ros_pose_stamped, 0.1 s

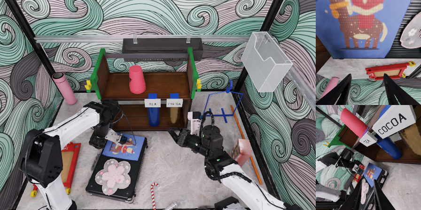R 286 -111 234, 63 75 -21, 37 -52 -77, 26. L 311 220 117, 6 28 -96, -98 20 -1, 70. Camera -127 -54 880, 65 0 -76, -1 -100 -1
right_pose: {position: {x: 0.2861, y: -0.1108, z: 0.2345}, orientation: {x: -0.777, y: 0.014, z: -0.395, w: 0.490}}
right_gripper: {position: 0.0265}
left_pose: {position: {x: 0.3111, y: 0.2195, z: 0.1168}, orientation: {x: -0.627, y: 0.765, z: 0.090, w: 0.115}}
left_gripper: {position: 0.0705}

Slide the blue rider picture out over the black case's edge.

right_pose: {position: {x: 0.2734, y: -0.0786, z: 0.1771}, orientation: {x: -0.748, y: 0.000, z: -0.243, w: 0.617}}
right_gripper: {position: 0.0259}
left_pose: {position: {x: 0.3113, y: 0.2198, z: 0.1166}, orientation: {x: -0.627, y: 0.765, z: 0.090, w: 0.115}}
